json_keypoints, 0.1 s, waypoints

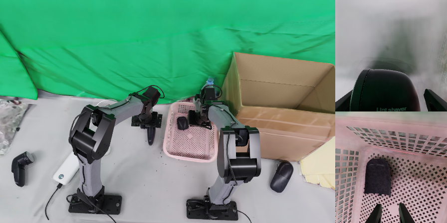R 368 -156 67, 29 27 -92, 10 -96 -25, 26. L 363 55 35, 17 -6 -98, -5 -100 6, 92. Camera -109 -40 877, 55 0 -84, 4 -100 2
{"right": {"points": [333.5, -187.8, 177.7, 366.0, -134.0, 73.0, 370.5, -177.8, 61.8]}, "left": {"points": [343.0, 62.5, 152.7, 360.3, -0.9, 37.8, 366.2, 110.5, 31.5]}}

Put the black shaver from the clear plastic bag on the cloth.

{"right": {"points": [341.1, -178.7, 156.4, 372.6, -126.2, 50.9, 377.1, -168.9, 40.2]}, "left": {"points": [329.0, 74.6, 212.8, 347.0, 10.4, 98.4, 351.7, 122.0, 91.2]}}
